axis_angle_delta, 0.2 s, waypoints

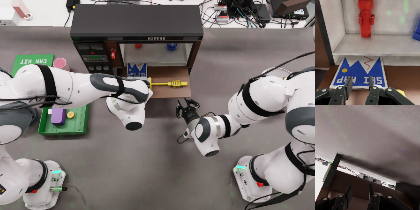R 370 -179 94, 89 25 -37, -38 87 -32, 35. L 481 68 173, 92 0 -40, 1 -100 2, 33. Camera -57 0 1049, 39 -4 -92, -3 -100 3

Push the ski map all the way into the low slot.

right position: 0.0 0.0 0.0; gripper: 3.4
left position: 1.6 -0.3 -1.2; rotation: 0.81 0.58 -0.01 1.7; gripper: 3.4
